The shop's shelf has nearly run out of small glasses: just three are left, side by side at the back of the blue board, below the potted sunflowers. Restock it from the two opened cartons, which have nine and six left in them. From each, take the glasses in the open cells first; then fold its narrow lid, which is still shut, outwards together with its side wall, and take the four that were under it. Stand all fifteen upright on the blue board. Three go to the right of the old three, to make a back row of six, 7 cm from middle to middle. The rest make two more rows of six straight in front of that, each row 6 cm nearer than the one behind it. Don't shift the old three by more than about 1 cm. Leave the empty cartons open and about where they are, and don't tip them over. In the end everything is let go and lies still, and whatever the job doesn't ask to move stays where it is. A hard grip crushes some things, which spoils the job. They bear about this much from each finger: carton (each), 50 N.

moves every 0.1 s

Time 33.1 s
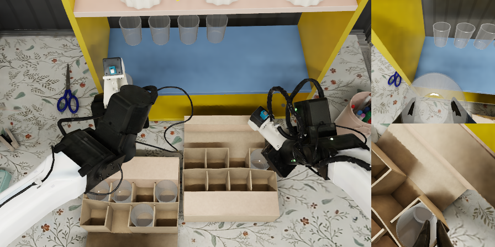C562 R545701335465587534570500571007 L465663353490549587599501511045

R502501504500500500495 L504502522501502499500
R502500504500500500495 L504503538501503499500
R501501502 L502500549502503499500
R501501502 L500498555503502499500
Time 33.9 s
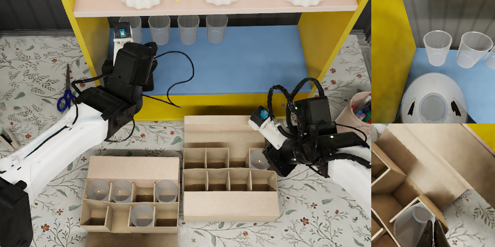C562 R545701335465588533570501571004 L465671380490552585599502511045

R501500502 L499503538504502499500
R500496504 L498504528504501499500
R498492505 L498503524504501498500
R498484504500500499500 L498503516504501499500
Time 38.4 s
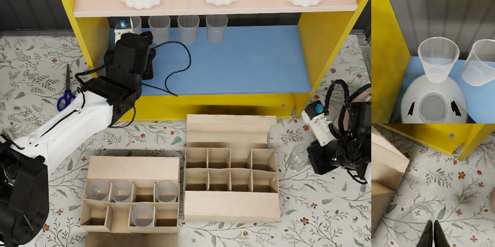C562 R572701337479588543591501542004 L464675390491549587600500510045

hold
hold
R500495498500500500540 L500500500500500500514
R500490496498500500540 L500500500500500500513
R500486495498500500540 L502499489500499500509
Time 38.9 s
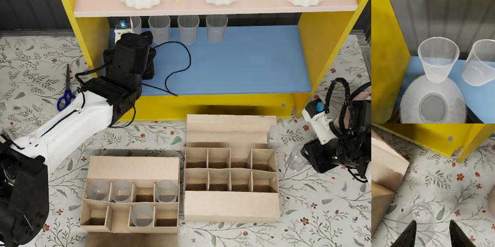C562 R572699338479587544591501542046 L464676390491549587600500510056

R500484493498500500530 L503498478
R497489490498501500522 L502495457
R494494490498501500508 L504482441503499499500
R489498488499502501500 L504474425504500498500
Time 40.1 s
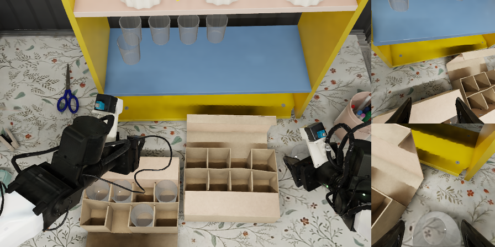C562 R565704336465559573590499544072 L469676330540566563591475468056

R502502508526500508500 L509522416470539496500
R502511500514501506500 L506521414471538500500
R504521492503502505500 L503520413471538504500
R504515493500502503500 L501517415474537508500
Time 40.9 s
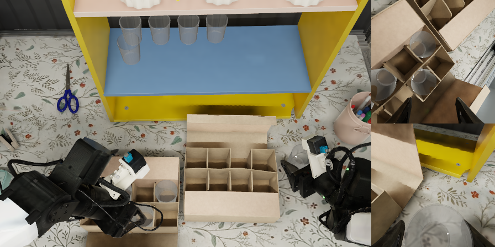C562 R565709337461547579590500544072 L473688294552586504566463434056

R503508493498502501500 L514532492496504501500
R502507494498502500500 L507520496
R501505496 L505508498
R501503498 L504501499
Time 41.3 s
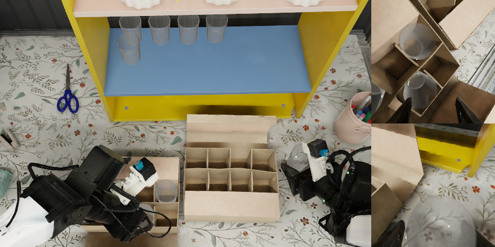C562 R566711335461548579590501543072 L475695294551586501565463433056

R501502500 L502501497
L501501496
L501502495
L500502495
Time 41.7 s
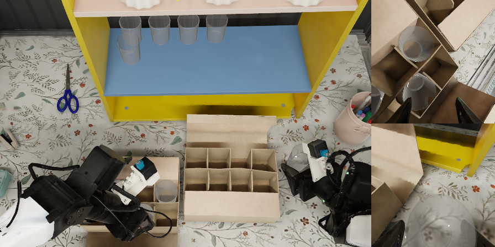C562 R566711335462548579590501543072 L476694293551586501564463433056

L500502496
L499501498
hold
hold
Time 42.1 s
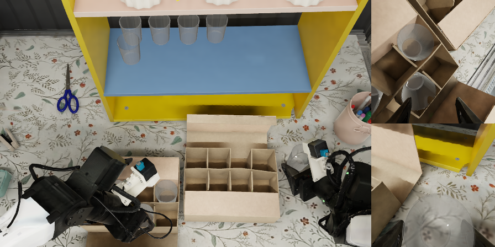C562 R566711335463548579591501542072 L476695293551586501565462434056

hold
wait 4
R500500500500500500466 L502502500500500499460
R500500500500500500466 L504505502501499499460
R500500500500500500481 L506508504501499499470
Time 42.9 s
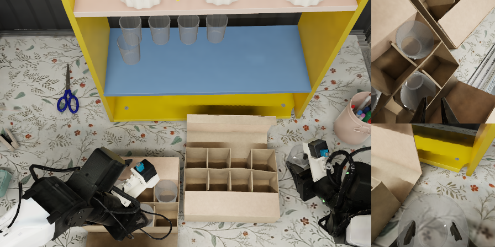C562 R566711335463548579591500542045 L475696293551586500565462434018

R500500499500500501494 L509509506502499498492
R499496494495500501494 L509509506
R498493489491501502494 L509508506503500498500
R499476487487505503504 L508506505
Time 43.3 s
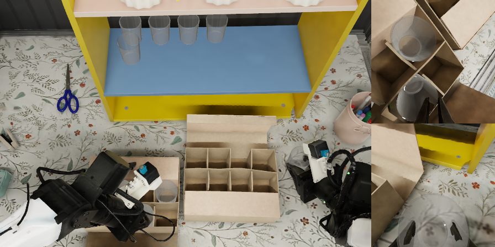C562 R566710333463551578591503541045 L477700292551586499565461434010

R503461489486510502500 L507505505502500499500
R505443495489513501500 L504504504
R504437496491514500500 L502504503
R503437498491516500500 L499504501
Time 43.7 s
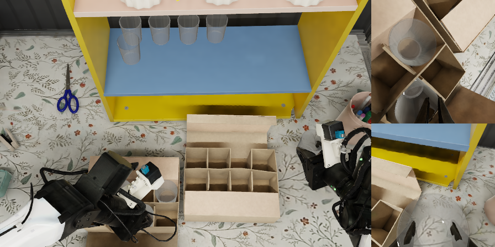C562 R567690335470551581594502533045 L478700293552586500564461434010

R503435501493518499500 L498505500
R492436517499524499500 L497504500
R483436532505530499500 L496504500
R463454542507529500500 L493505502504499506500
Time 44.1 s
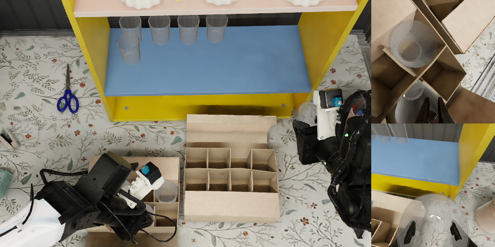C562 R560669340483551584598501520045 L478701293552585501564461434010

R455468549508528501500 L491506504508498511500
R455482553507522501500 L488505507514496517500
R457483557507516502500 L487504509519495522500
R470480561508509503500 L488504508520495524500
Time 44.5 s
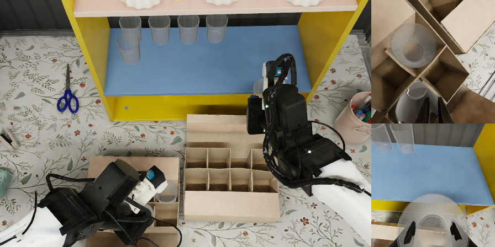C562 R539670358496555583600498506045 L478701294543589512567477429010

R479478562509503503500 L488503508520495524500
R490480561508501503500 L493503503514497517500
R494484560507500502500 L498503499508499511500
R498486561506500502500 L498503499504499507500
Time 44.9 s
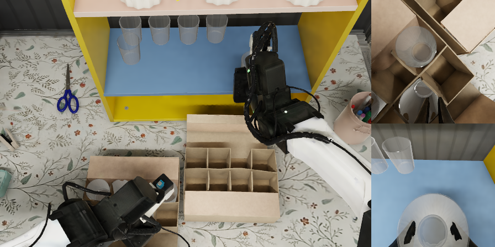C562 R535671376498554584600499503045 L478700294531592525569496428010

R497488560506499501500 L498503500501499505500
R496490559505498501500 L498503499500500504500
R496491558504498500500 L498503499500500503500
R497493552504498500500 L498503499500500503500
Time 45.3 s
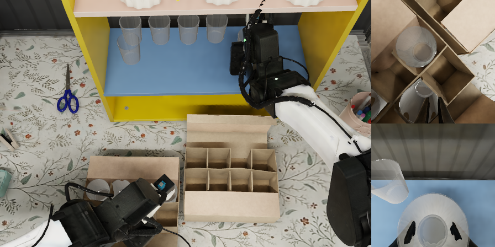C562 R534673395498552585600500503045 L478700294530592526569498428010

R499495545504499500500 L498504499500500503500
R500498533503499499500 L498503499499500503500
R500499527503499499500 L498503499
R500499517503499499500 L498504499
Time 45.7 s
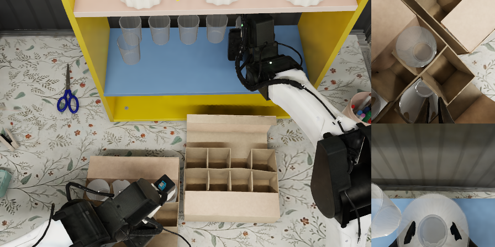C562 R534675405498551586600500502045 L478700294529592526569498428010

R501501510 L498504499
R502501505 L498503499
R502500505 L498503499
R502501504 L498503499
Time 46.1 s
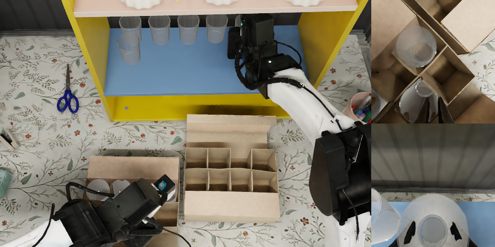C562 R534675407498550587600500502045 L478700294529592526569498428010

R502500504 L498503499
R502501504 L498504499
R502500504 L498503499
R502500503 L498503499
R502500502 L498503499
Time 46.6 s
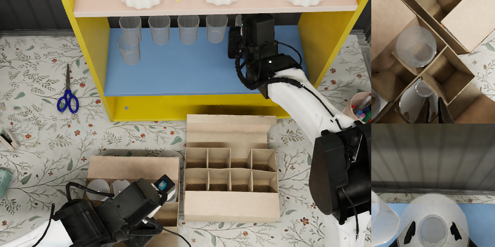C562 R534675407498549587600500503045 L478700294529592526569498428010

L498503499
L498503499
L498503499
L498503499
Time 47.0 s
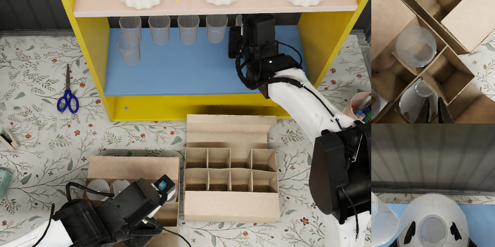C562 R534675408497549587600499503045 L478700294529592526569498428010

R500500500500501500514 L500503498500500502495
R500500500500501500512 L502503497500499502495
R500500500500501500508 L501503498500499502495
R499498500 L499503499
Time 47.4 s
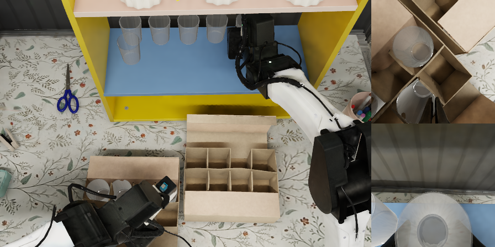C562 R534676408498549587600499503057 L478700293529592526569499428002

R499497500 L499503500
R499497500 L499503500
R500495489 L499503500499500502504
R500494478 L499503500
R501493455 L499503500
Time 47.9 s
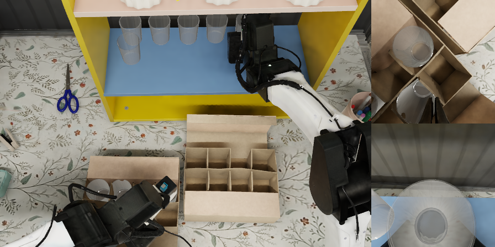C562 R535679405498551586600499503057 L478700293529592526569499428002

R503480439503501501500 L499503500
R501476421503500501500 L501499501
R500474416505501502500 L502495503
R502474414505502503500 L502488503
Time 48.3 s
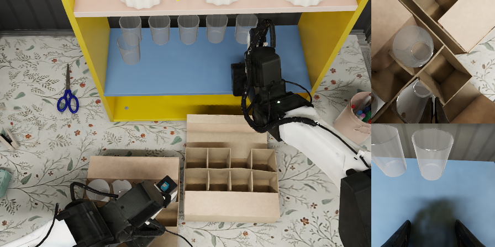C562 R536679383498554584600497504057 L479700293528593525569499428002

R504475414505503504500 L501480503
R487486415498492510500 L501469503
R470500414489482515500 L501461503501500500500
R455511418481473516500 L500454503
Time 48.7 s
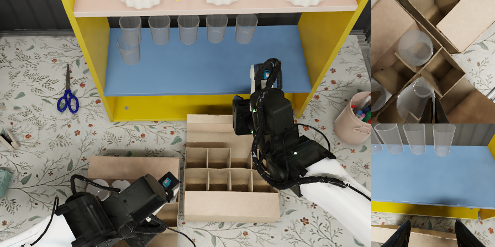C562 R531673354486554583599506513057 L479694293525594523569499428002

R446521419475467516500 L499450502
R445525420471465512500 L488446501501499501500
R448527418469466509500 L478443500499499503500
R449525416469467505500 L463454517501497501500
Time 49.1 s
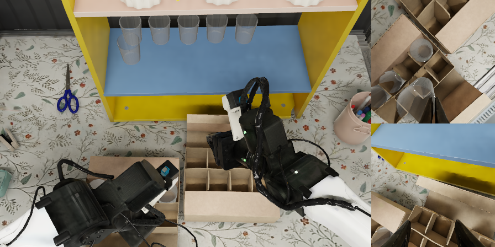C562 R516678336458566562590521538057 L479681293525594522569498428002

R450518416470467502500 L451467535503496498500
R449514420472469498500 L439483545504493498500
R450517423473470494500 L438488547505494498500
R455525446482478496500 L440490546505495499500
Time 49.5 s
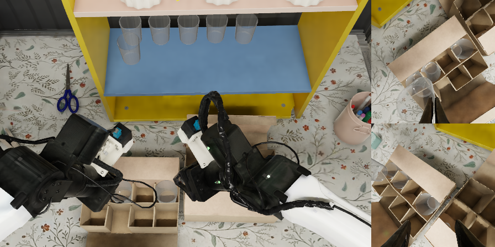C562 R496683312443579524573534559057 L457675308522594525580497441002

R460529470492487499500 L440490546506495499500
R476532486496494500500 L440490548506494499500
R484531493498498500500 L440490552506493499500
R493521494 L449504553510494499500
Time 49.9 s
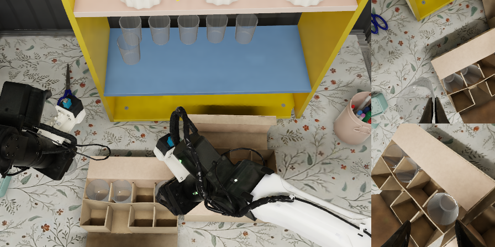C562 R488693308444582514569536563057 L435676322518595527589497454002

R497512494 L458517553513494500500
R499503495 L476534541513497500500
R500502494 L489545531512499500500
R501503493 L497543520509501500500
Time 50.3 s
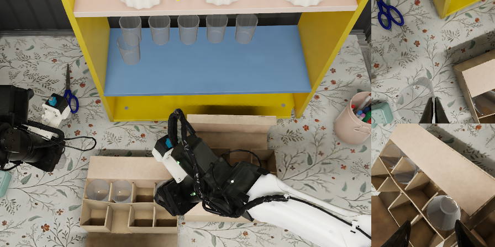C562 R487694308443581515569537563057 L426691329516594530591497460002

R502504493 L499534515508501500500
R502503494 L499520513507501500500
R502501496 L499514509505501500500
R501498498 L499505509505501500500
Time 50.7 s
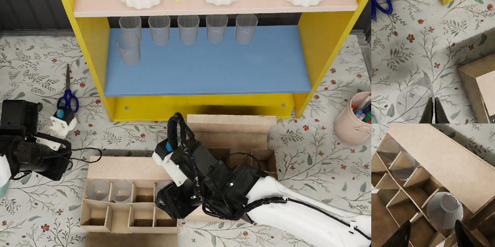C562 R487696307444582513569537563057 L427701328516594530591497459002

R501497499 L499501509505501500500
R500496500 L498500507504501500500
R500496500 L498500505503501500500
R500496500 L498500504
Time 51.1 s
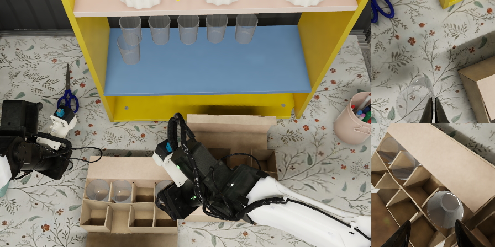C562 R487696306444582513569537563057 L427701329516594531591498459002

R500497500 L499500504
L499500504
L498500503
L498500502
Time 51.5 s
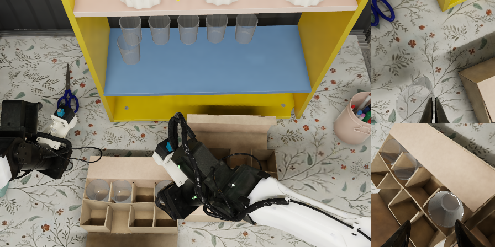C562 R487695307444581514569537563057 L427701330517593533591498458002

hold
hold
hold
hold
R496499500499497499460 L500495498499500501540
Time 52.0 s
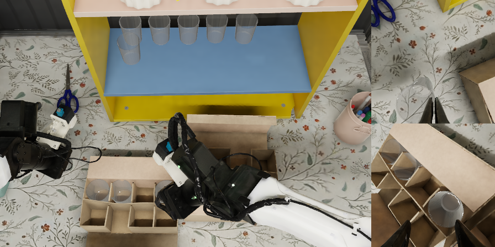C562 R487695307444581514569537563047 L427701330517593533591498458009

R492497499499495499460 L500491495498500501540
R490499502499496500471 L500485495498500501540
R488503505500497501492 L499479497498500501533
R490512504 L496478503501500501525
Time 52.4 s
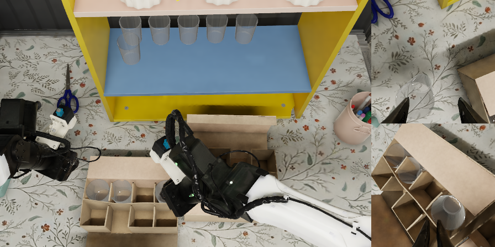C562 R486694307443581514568537564010 L427700329517594530591497458063

R490515504 L494480506503501501510
R490514503 L489486507504501500500
R490514502 L486487509506502499500
R491513500 L490487517516502495500
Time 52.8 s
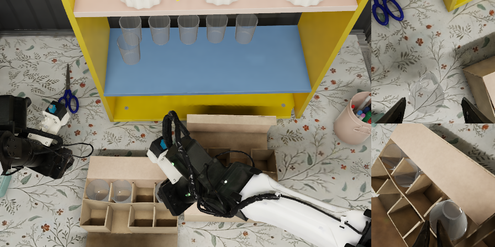C562 R484696308443581514567537564010 L422698331517593533591498458072

R493515499 L496486526527503491500
R497515498 L502491528539504488500
R499515498498498498500 L505492530547505487500
R501514498498498498500 L505489528550506486500
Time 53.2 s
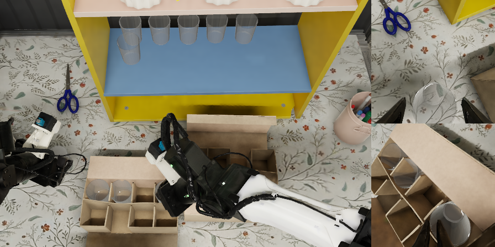C562 R483698308442580514567537565010 L421703332525582552591498459072

R501514498498498498500 L505482528552506487500
R501513499498498498500 L503479525545504489500
R502513499498498498500 L502482520537503491500
R504514502502499494500 L502493511522501493500
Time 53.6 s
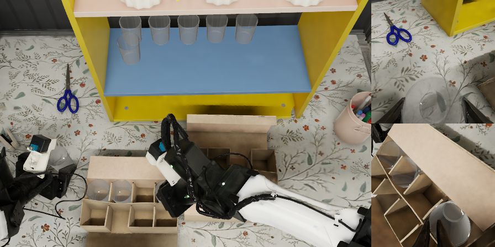C562 R483698308443581514567537565010 L421711333535556575591499457072

R507515505506500489500 L501504503511500494500
R509515506512501482500 L501498504507500496500
R509514506517502478500 L501493505506500498500
R507509506519501477500 L501487507506500499500
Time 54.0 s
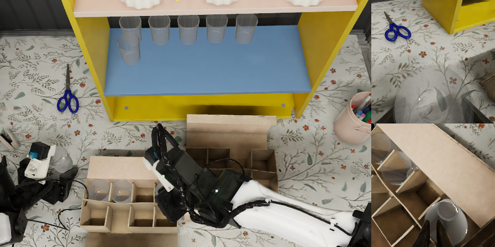C562 R484700308452585523570521568010 L421714332537552577591498458072

R506506508519501478500 L501488506505500499500
R502506505513500483500 L502491504504500498500
R497505502508499489500 L502491504503500499500
R498506502504500492500 L502492503503501499500
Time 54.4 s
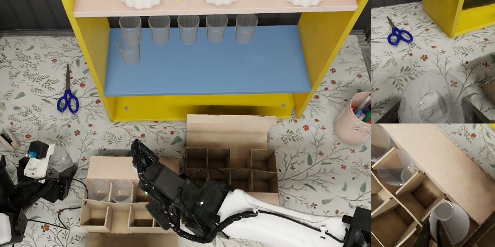C562 R483699307462586533571504570010 L421713333537551578591499458072

R500506503502500494500 L501494503
R502507504501500495500 L500496502
R502507504500500496500 L500497502
R501507503500500496500 L500498502
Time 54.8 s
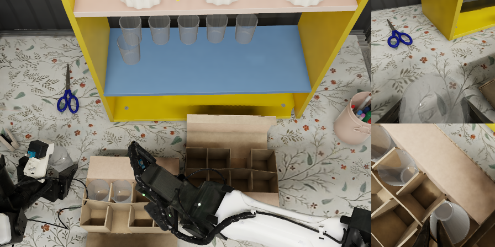C562 R483699307463587534571502570010 L422712333538549579591499458072

R501507503500500496500 L499498501
R501506503500500496500
R501503502
R502502501
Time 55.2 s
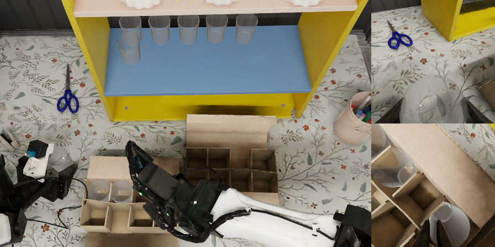C562 R483700308466587534571500571010 L422711333538549579590499457072

R502502500
hold
hold
R499501499499500500495 L500501501499500500494
R497501498499500500495 L500501500499500500494
